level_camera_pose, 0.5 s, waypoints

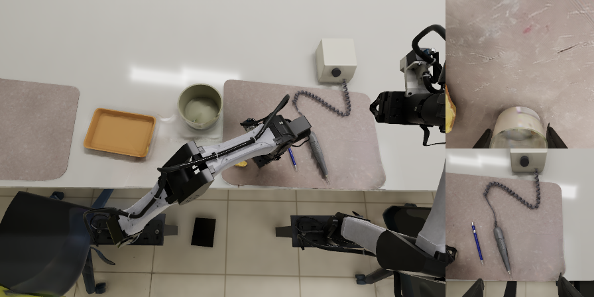R 374 554 273, 1 88 47, 100 0 -2, 62. L 125 844 239, -3 100 6, 84 -1 54, 45. Camera 871, -1 95 30, 100 1 0
R593639318501588547600500498062 L531711310497600506584499554045

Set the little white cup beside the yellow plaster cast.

L531711310497600506584499554064
